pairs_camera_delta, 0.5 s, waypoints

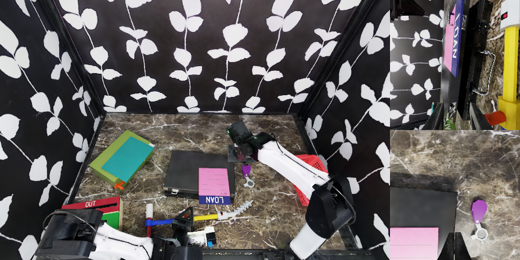R 177 110 873, -1 24 97, 100 2 0, 0. L -17 308 771, 31 -49 82, 6 87 49, 33. Camera 893, 1 -64 -77

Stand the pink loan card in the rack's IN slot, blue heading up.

R: position x=+0 y=+0 z=+0 rotation rx=+0.1 ry=+0.1 rz=+0.0 | L: position x=+71 y=-10 z=-9 rotation rx=+10.3 ry=+6.0 rz=+5.6 grip=+1
